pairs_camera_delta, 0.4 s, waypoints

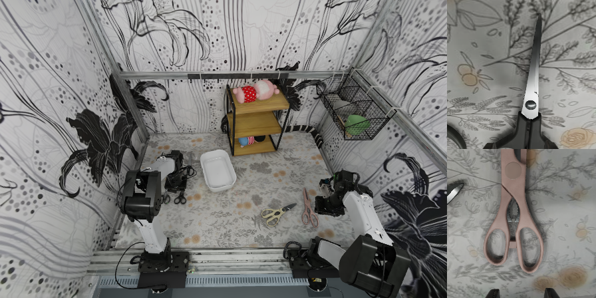R 428 272 799, -1 55 84, 99 11 -7, 33. L -227 216 932, 0 67 75, 100 -2 2, 31. Camera 893, -1 -64 -77

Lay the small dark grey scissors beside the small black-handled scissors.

R: position x=+0 y=+0 z=+0 rotation rx=+0.1 ry=+0.0 rz=+0.0 grip=+1 | L: position x=+2 y=-37 z=-58 rotation rx=+0.8 ry=+0.5 rz=+0.1 grip=+1
